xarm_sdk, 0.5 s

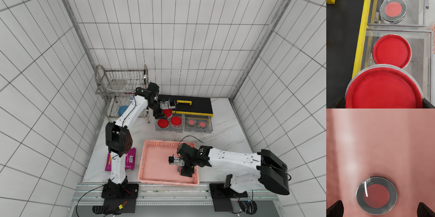R 116 -50 61, 5 30 -95, 99 -11 2, 78. L 398 47 218, 11 -59 -80, -99 -2 -13, 81. Camera -124 68 886, 64 0 -77, 0 -100 0
right.set_servo_cartesian([116.4, -49.9, 60.8, 178.6, -17.7, 84.4])
right.set_gripper_position(718)
left.set_servo_cartesian([398.1, 47.0, 217.7, -170.7, -35.8, -94.6])
left.set_gripper_position(752)

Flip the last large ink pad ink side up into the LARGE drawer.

right.set_servo_cartesian([107.5, -63.5, 48.0, 180.6, -14.3, 84.9])
right.set_gripper_position(716)
left.set_servo_cartesian([385.4, 61.0, 192.1, -174.6, -31.2, -101.3])
left.set_gripper_position(656)
